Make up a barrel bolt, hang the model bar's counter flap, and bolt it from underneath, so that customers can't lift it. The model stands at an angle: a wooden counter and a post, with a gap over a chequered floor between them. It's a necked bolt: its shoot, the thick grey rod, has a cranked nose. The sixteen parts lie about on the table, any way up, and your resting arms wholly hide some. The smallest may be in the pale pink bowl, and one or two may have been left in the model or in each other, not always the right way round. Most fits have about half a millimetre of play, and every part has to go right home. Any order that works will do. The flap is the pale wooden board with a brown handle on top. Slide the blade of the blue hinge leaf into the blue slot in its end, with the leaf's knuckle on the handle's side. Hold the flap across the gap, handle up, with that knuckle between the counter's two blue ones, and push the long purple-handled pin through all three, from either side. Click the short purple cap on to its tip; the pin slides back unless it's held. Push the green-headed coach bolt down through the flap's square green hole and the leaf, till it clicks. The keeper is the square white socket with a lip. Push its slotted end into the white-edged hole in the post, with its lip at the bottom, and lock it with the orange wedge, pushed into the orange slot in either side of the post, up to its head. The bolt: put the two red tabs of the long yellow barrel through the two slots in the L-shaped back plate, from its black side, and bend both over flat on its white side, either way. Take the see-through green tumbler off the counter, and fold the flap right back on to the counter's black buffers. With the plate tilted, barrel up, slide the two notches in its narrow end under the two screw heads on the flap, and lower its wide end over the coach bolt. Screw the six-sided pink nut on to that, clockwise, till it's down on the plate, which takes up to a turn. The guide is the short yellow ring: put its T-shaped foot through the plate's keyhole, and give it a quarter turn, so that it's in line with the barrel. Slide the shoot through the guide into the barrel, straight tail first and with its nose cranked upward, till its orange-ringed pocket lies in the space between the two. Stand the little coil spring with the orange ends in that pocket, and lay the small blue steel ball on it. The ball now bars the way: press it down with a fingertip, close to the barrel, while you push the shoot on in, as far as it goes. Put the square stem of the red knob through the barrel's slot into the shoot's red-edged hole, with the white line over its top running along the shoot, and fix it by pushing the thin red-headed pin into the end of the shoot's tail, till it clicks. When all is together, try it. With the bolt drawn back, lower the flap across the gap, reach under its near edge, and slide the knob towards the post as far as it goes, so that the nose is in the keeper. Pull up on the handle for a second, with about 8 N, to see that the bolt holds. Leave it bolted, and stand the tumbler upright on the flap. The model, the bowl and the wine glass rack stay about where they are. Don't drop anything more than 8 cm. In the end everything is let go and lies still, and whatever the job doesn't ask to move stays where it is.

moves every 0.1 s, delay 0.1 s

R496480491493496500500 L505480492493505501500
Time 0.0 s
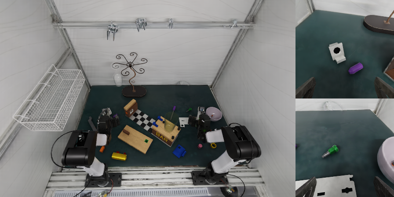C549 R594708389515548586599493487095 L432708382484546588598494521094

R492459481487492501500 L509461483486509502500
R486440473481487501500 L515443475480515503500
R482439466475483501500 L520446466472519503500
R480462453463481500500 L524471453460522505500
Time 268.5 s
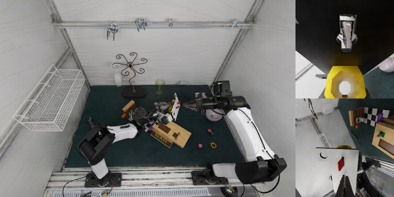C549 R548638360412542521531586459000 L539640363590469531542580458032

R489502512
R489498511
R491495513
R492491514
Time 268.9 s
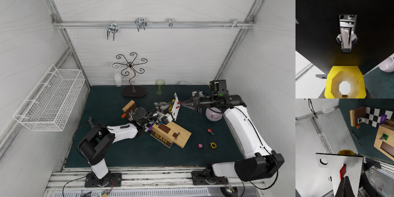C549 R546638363411541520531586461000 L539640363590469531542580458032

R492490513
R492489512 L501502499
R494492510 L502504498
R495495507 L503505496499503502490
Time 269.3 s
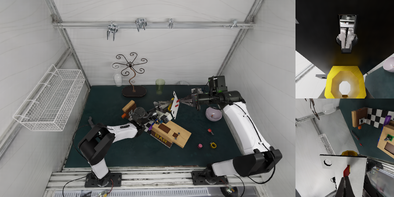C549 R544635365412542521532586459000 L537639364588467534545580460032

R502499501 L503505496499503502490
R508503496 L501503499
R508506486
R506507476
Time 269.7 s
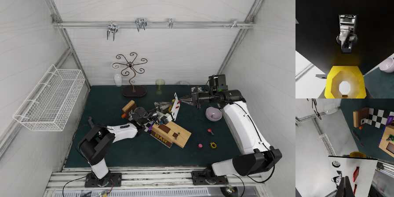C549 R545634365412542521531586460000 L538640363590469530541581458032

R502510467
R500511466
R496512474
R492512483
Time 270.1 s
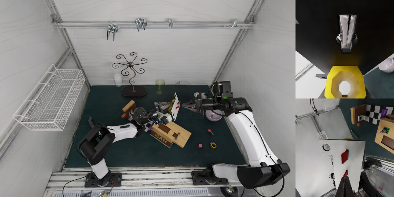C549 R546635355412542522531587461000 L538640363590469530541580457032

R488509496
R488506506
R490501511
R492498513499503500500
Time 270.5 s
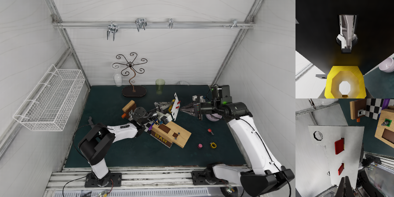C549 R543636351411541520532587461000 L538640363590470530541580457032

R492494514499503499500
R492489514
R492487513
R492488512
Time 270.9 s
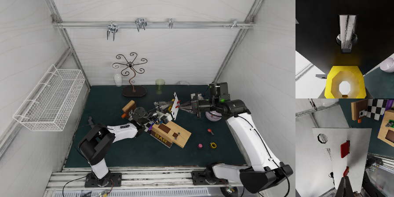C549 R541634354412542520532586460000 L538639364589468532543580458032

R493491510 L502503497
R495493508 L503504496500502503490
R504496506 L503504496500502503490
R510499504 L502503497
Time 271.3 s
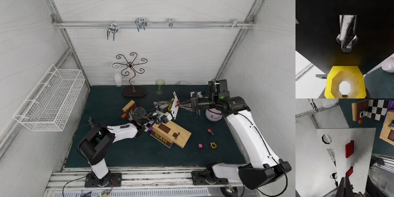C549 R540631355412543521532586459000 L538640364589469532543580458032

R511501503
R512504502 L498497501
R510505500 L498496501
R509506501 L498496501
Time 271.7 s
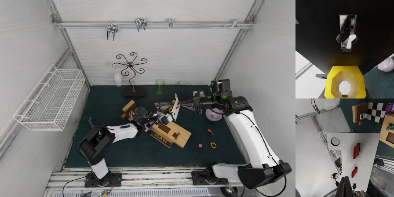C549 R543631356412542522531586460000 L539641363591471530540581457032

R508507501 L498496501
R507508501 L498496501
R507509501 L498496501
R506509501 L498496501
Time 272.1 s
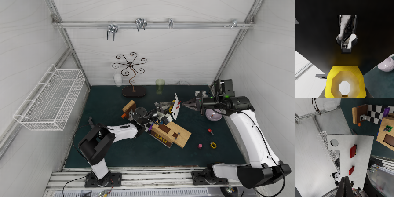C549 R547632356412542523531587461000 L539641363591471531541581457032

R504509501 L498496501
R502509501 L498497500
R500508501497499500500 L498497500
R500508502497500500500 L499497499
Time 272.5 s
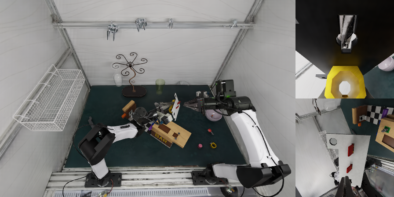C549 R548632356412542523531587462000 L539641363590471531541580457032

R500508502497500500500 L499496499
R500508502 L499496499
R500508502 L499496499
R500506502 L499496499
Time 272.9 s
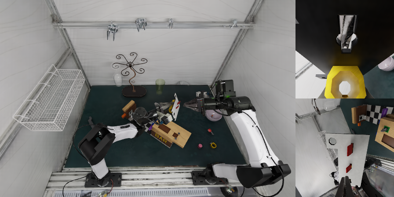C549 R548633356412542522532587461000 L539641364590471532541580457032

R500503502 L499497499
L499497499
hold
hold
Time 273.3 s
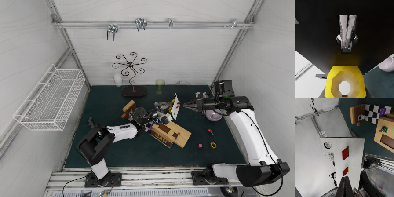C549 R548634356412542521532586460000 L538640363590470531542580458032

hold
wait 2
L490488495491498506490
L479476490482495512490
L467478484472492519490
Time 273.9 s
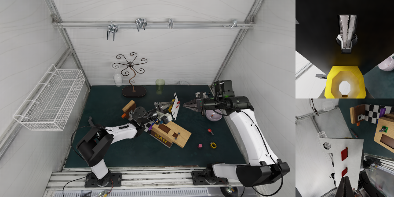C549 R548634356412542521532586459000 L537638362590473533540580456032

L463491483466491525490
L465522488459489532490
L468551492453488538490
L466573490451487542490
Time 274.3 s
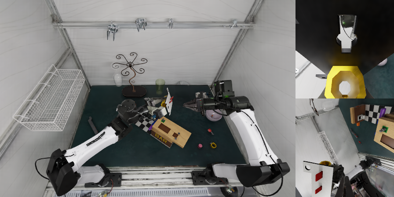C549 R548634356412542521532586460000 L524621354589491544535575444032

L461578484452487544490
L454574477456487544490
L450567472460487543490
L448567469463488544490
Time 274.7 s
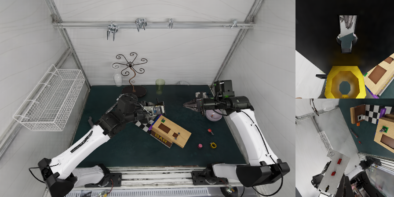C549 R548634356412542522532586460000 L510637350574545550521555419032

L448572468464488545490
L447578467466489547490
L444577466468490547490
L444573466471491546490
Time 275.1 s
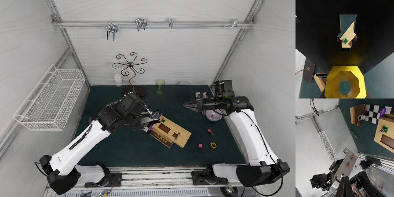C549 R548634356412542522532586460000 L498652343547578541514539409032

L444567467474492545490
L446566467477494543490
L446569467478495543490
L446569467479496543490
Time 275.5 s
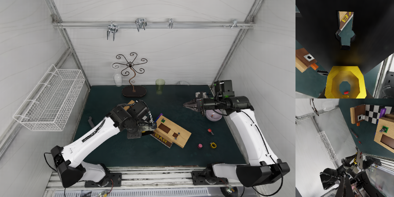C549 R548634356412542522532586460000 L485671335511596524509523403032

L448566469481497542490
L452563472483498538490
L454561474485499536490
L462559479488500531490
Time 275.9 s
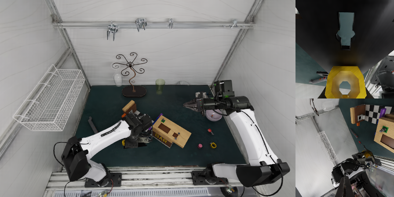C549 R548634356412542522532586460000 L473692328477597509505511401032

L468556482490500526490
L476545486492500520490
L480535489493500515490
L484518490494500511490
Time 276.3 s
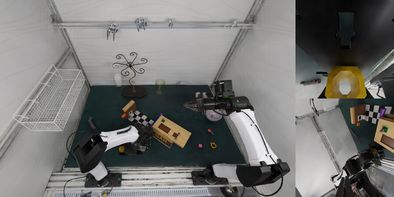C549 R548634356412542522532586460000 L467710325460591503504505400032

L484508489494500511490
L482501487493500511490
L480499485492500513490
L478499483491500513490
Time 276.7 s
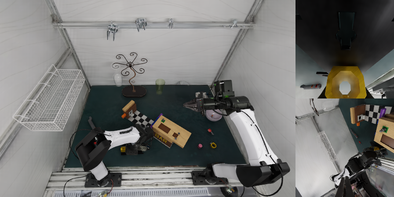C549 R548634356412542522532586460000 L469713327462592506504508400032

L478499483490500514490
L478498483491500513490
L480497484491500511490
L484496486493500508490
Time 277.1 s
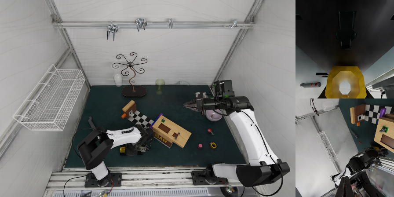C549 R548634356412542522531586460000 L467714326457590504503506400032

L487495488494500506490
L490495491495500505490
L494496494496500503490
L497497496
